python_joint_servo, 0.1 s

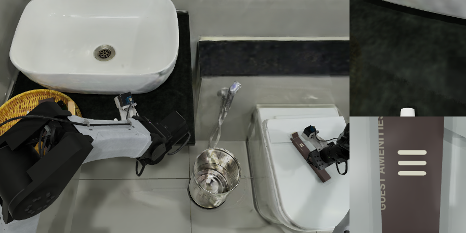R joints -36 169 95 -11 -13 -63, 369 -532 -287, 21 13 -97, 46 -89 -2, 28. L joints -47 122 68 -33 -56 -68, 350 139 17, 63 54 -56, 48 -84 -26, 7. Camera 0 -2 701, 49 -1 -87, 0 -100 1
right.servo_j([-0.630, 2.956, 1.667, -0.183, -0.226, -1.102])
right.gripper.move(0.028)
left.servo_j([-0.825, 2.126, 1.190, -0.578, -0.977, -1.189])
left.gripper.move(0.007)

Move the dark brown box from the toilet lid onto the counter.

right.gripper.move(0.025)
left.servo_j([-0.827, 2.116, 1.180, -0.563, -0.971, -1.176])
left.gripper.move(0.004)
